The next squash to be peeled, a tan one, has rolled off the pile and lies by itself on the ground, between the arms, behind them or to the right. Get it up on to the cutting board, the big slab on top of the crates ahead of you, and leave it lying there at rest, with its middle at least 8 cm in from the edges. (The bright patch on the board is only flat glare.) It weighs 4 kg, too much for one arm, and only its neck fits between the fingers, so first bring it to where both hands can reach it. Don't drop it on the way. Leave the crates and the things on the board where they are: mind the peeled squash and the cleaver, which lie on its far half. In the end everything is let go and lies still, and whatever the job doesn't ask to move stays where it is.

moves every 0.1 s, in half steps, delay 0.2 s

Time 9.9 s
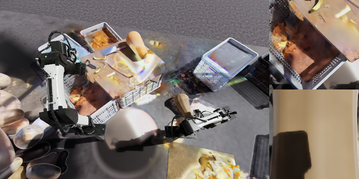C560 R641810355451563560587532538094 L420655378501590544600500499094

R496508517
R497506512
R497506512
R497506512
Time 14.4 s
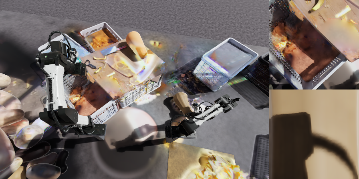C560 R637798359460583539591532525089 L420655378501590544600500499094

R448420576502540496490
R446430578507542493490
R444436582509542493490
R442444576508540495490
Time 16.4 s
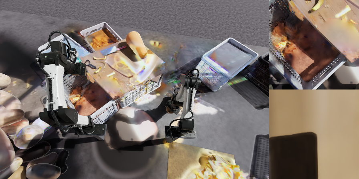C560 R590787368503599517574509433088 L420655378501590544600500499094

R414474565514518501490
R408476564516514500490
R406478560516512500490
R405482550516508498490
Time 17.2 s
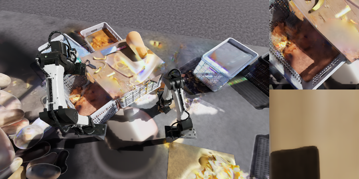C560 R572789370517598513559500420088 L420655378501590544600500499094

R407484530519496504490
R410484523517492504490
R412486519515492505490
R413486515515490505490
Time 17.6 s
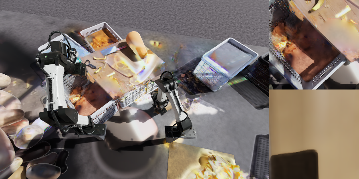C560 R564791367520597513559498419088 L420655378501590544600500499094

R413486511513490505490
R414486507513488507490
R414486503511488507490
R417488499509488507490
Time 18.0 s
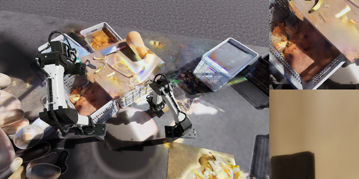C560 R559792362522597513562496421088 L420655378501590544600500499094

R417488497509488507490
R417488491507488507490
R418488486505486508490
R418488482503486508490
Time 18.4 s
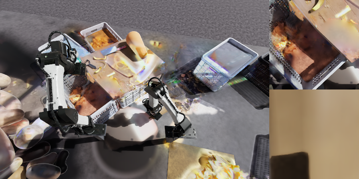C560 R553794356524596513566493425088 L420655378501590544600500499094

R420490480501488506490
R421490476499488506490
R423490472497488506490
R424490466494488505490
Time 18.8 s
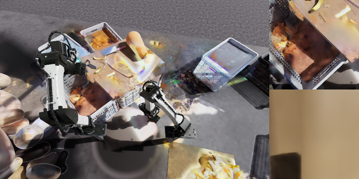C560 R549795349526596512571490430088 L420655378501590544600500499094

R427492459490488503490
R431492455488488501490
R434492449484488500490
R444490442481488496490
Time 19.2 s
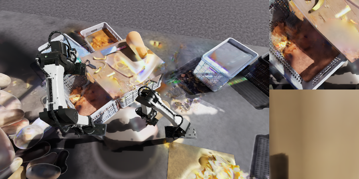C560 R545797342530595511576483437088 L420655378501590544600500499094

R451490437477488494490
R471488435474486487490
R487488435474486481490
R512484465485486475490
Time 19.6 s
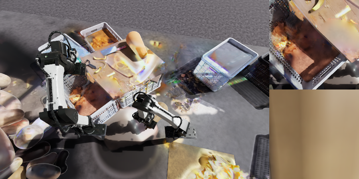C560 R543798335535593509580476445088 L420655378501590544600500499094

R541478486494478466490
R550478497504474457490
R557482508515472450490
R551492507526474445490
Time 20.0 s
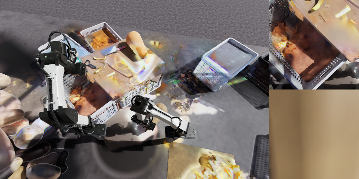C560 R541801332538592509580472446087 L420655378501590544600500499094

R547496509534476440490
R537494512531482451490
R532486515522486461490
R527494511515490474490
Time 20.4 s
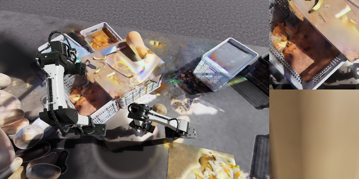C560 R542808330547586520579468448088 L420655378501590544600500499094

R525500509512494481490
R521504508508494485490
R517510506505496491490
R513514505503498494490
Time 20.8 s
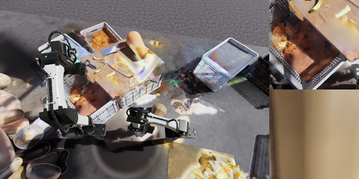C560 R542808330552581526578466448087 L420655378501590544600500499094

R509518505502498498490
R506524503502500500490
R504524504
R504524504
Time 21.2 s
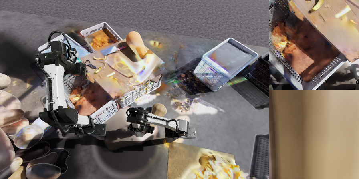C560 R542808330553581527578466448087 L420655378501590544600500499094

R504524504
R504524504
R504524504
R504524504
R504524504
R504524504
R504524504
R504524504
R504524504
R504524504
R504524504
R504524504
R502512502500500500514
R500500500500500500507
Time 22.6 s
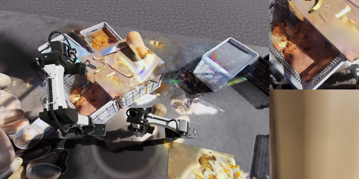C560 R542808330553580527578466448087 L420655378501590544600500499094

R492488497500500500506
R486470499
R468446499506496499500
R455420497508498497500
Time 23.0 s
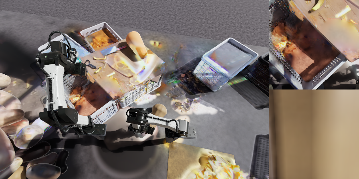C560 R542809328552582524578465448093 L420655378501590544600500499094

R460426504510498497500
R460426504507488491500
R474428503502476484500
R482426498498464476500
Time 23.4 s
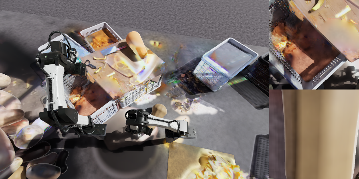C560 R535803325549584524580467450093 L420655378501590544600500499094

R477426496495454474500
R477430494493448473500
R481434494491446471500
R481436494491446469500 L517514494498502502500
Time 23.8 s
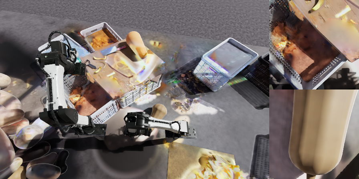C560 R533797320551581528584460464093 L420655378501590544600500499094

R477438494493446471500 L535528490496502504500
R473444495493450475500 L553544484497504506500
R474448497496454476500 L558542482501500508500
R474450499498458478500 L554538482505496510500
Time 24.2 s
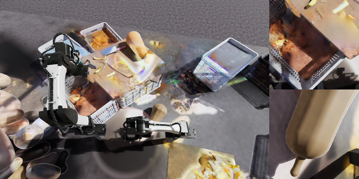C560 R533792315554578533584447488093 L425659377502592539600500495094

R477454508500468484500 L531518493509492507500
R477456506500468484500 L530522497509490507500
R476456502500468484500 L536528496507492507500
R474456497498464484500 L551540489505496508500
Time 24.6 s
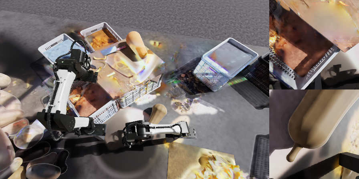C560 R533790311554575537580440505093 L435667373501593536599503490094

R474458501501470488500 L533524492507494505500
R476458501501470486500 L532524495509490505500
R476458499501468486500 L538528494509492505500
R473458491498464484500 L551540487507496505500
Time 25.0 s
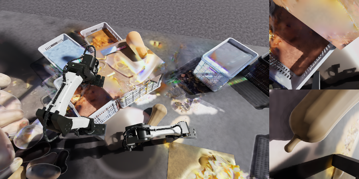C560 R533788308554574541574436518093 L443675371499594533599506487094

R474462497501470488500 L533528492506494503500
R474462497499472486500 L532526497508490503500
R477462494498470484500 L538532496508492503500
R479462488496466482500 L553546488507496505500
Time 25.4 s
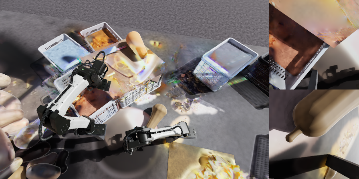C560 R533787305553572545568433529093 L451681368498595532598508483094

R481464492499472486500 L536536494507494505500
R481464490499472486500 L536538496507492505500
R481464490498472484500 L540542496507492507500
R480466484496466482500 L551554487505496508500
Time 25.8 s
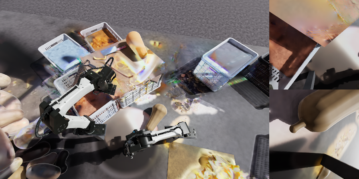C560 R533786301551571548560430539093 L459687364498595532598509481094

R481468490499472486500 L535542492505494508500
R485468490498472484500 L534540494507492505500
R487468489498472482500 L539542492509494505500
R486468483498466480500 L550554483507498507500
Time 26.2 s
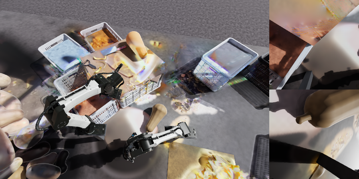C560 R533785297549570551550429550093 L467695361496595531597511479094

R487470489500472484500 L533542490507496507500
R491470489500472484500 L533542492509494505500
R493472491498472482500 L537544490511494505500
R492472485498468480500 L548556479511498507500
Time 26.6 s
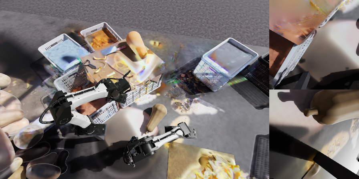C560 R533785293547570554539429559093 L475702358494595531596514476094

R489472489500472484500 L533544487509496507500
R489474487500472484500 L531542489511494505500
R493474489500470482500 L533544489513494505500
R496474484498466480500 L542558478511498507500
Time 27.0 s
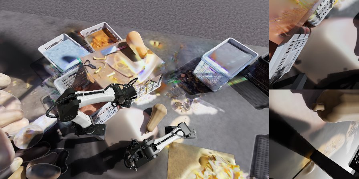C560 R534784289545570556528429565093 L482710353493594532595516473094

R495476490500472482500 L528546483509498507500
R495476488500472482500 L527544487511496505500
R493476487500472482500 L531546487512496503500
R494476483500466480500 L540560478513500505500
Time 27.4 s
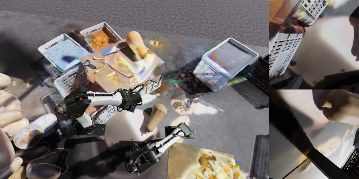C560 R535783285542570558516431571093 L490717349493594534594518471094

R495478490502472484500 L528546483513498505500
R497478490502472482500 L529544487512498503500
R499478490502472480500 L535544486514498503500
R498480484500466478500 L544558479515500505500
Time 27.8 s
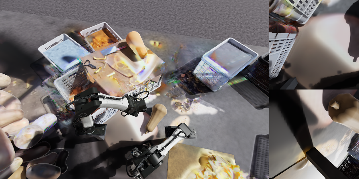C560 R536783280538570560502434575093 L497726345493593536593519469094

R499480492502472482500 L535540486514500503500
R501482492502472482500 L541536492516498498500
R501482492502470482500 L547536491516498496500
R500482484500466480500 L554552482516500498500
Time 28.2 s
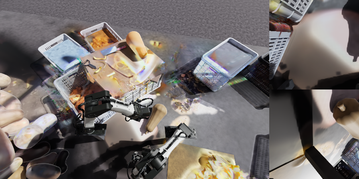C560 R536783276535570562490438577093 L501735340491592537592522467094

R497482490502472484500 L539540486514500499500
R497482490502472484500 L535540488514500499500
R497482490502472482500 L539542490516500498500
R500482484502466480500 L551558485516502498500
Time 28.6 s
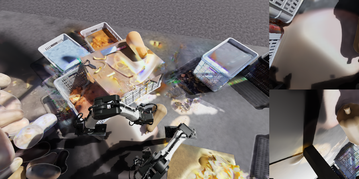C560 R538782272532571563475442578093 L508743335493591540591522465094

R499482488504472483500 L535544486514502501500
R499484490504472483500 L531544489514500501500
R501484490504470481500 L535546488516500500500
R503484486502466480500 L545562483516502500500
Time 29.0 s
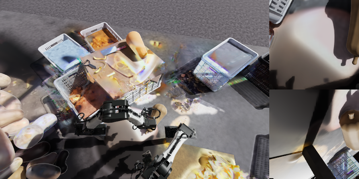C560 R539782267529572563463447577093 L514751331495590542590523463094

R501486494504472483500 L527548487514502501500
R501486494504472481500 L523548490514502501500
R499486490504472481500 L527550491516502500500
R500488484502466482500 L541564486518502500500
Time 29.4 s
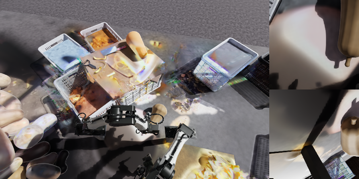C560 R540782263525573564451453573093 L520760327496589545589523461094

R501488492504472483500 L523552488516502502500
R503488494506472483500 L519552490516502502500
R499488490504470483500 L521554494516502502500
R500490484502466482500 L533568490518504502500
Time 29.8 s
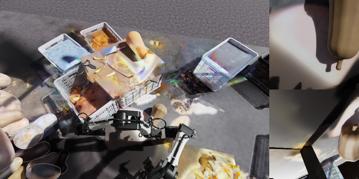C560 R542782258522574563439460568093 L527770323499588547588523459094

R501490494504472483500 L517552492516504502500
R501490492504472483500 L512554495517504504500
R499490490504470483500 L514558499519504504500
R500490484504466481500 L528572497521506504500
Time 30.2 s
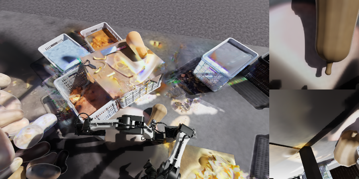C560 R543782253519576563429466562093 L532779320501587549587523457094

R499490492505472485500 L506556501519504506500
R501490490504470483500 L495552509521506510500
R501490490504468483500 L494546519523506510500
R500490484502466484500 L502550522523506508500
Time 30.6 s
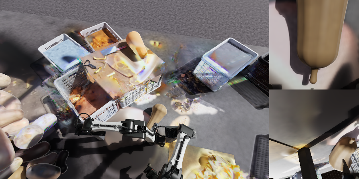C560 R544781248516577562419474553093 L538789317504585552586523455094

R499490492505472487500 L488536521521506512500
R499492494505474487500 L478526522520506514500
R495492494505474487500 L478518524519506512500
R495492490505474487500 L481518526519506512500
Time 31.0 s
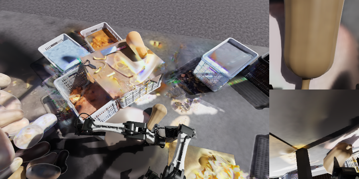C560 R545781244513579560412481543093 L541796318506583556586524455094

R497492492505474489500 L479518526517504512500
R498492498507478489500 L478518524517504512500
R496492500507478491500 L480512522515504510500
R494494499505480491500 L480508520515504510500
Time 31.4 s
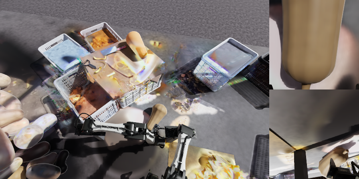C560 R546781241511580559408486536093 L541798319506581558585526455094

R494494499505480491500 L480506518513502511500
R492494501507482493500 L480506516513502509500
R490494505508486495500 L480506516513502509500
R491494511510490497500 L478506516513502511500
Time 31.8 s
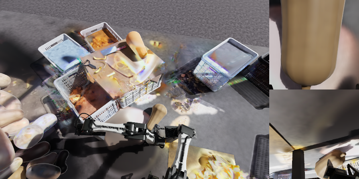C560 R547781238510581558405491529093 L542799320506581559585527454094

R490494517510492499500 L479506514511502509500
R490494517510492499500 L483504510507502509500
R490494515510492499500 L489498507505500506500
R489494513510494501500 L494496503
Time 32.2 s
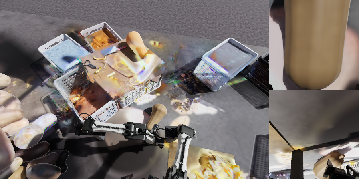C560 R547781237510581558404493526093 L540800321505578562584530455094

R489496511506496501500
R489494509504496504500
R491496507
R492498505
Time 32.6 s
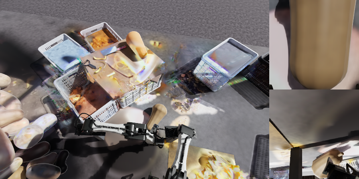C560 R547781238510580560403494525093 L539799322504577564583533455094

R494498503
hold
hold
hold
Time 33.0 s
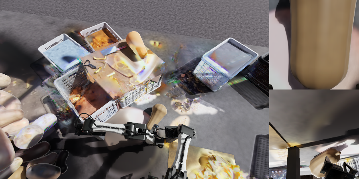C560 R546781239508579561403492523093 L539799322503577564583533455094

hold
L498504500495504486500
L494506501491510473500
L500508504488514459500
L540496502482516444500
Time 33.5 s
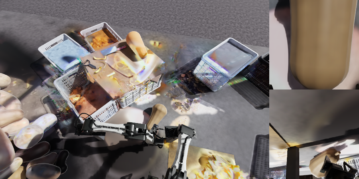C560 R546781239508579561403492522093 L538800322504577564583533455094

L563494509482516440500
L572494515481516438500
L579500524486510447500
L580508530492506459500
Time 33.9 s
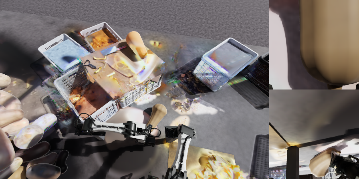C560 R546781239508579561403492522093 L530806323518579559583520448094

L567506525495504470500
L553508529498502478500
L543508528498502484500
L539514528497502486500
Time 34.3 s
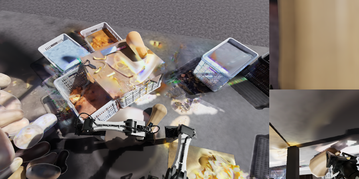C560 R546781239508578561403492522093 L537809326532578554583505444094

L528510517497502490500
L526504513497504490500
L524500514497504492500
L526500515497504492500
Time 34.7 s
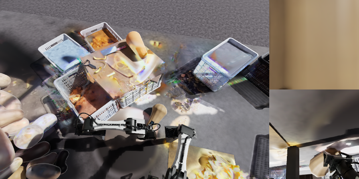C560 R546781239508578561403492522093 L541811330534577555583502445094

L526500517495504492500
L521502510495504492500
L519502508495504492500
L517502510495504494500
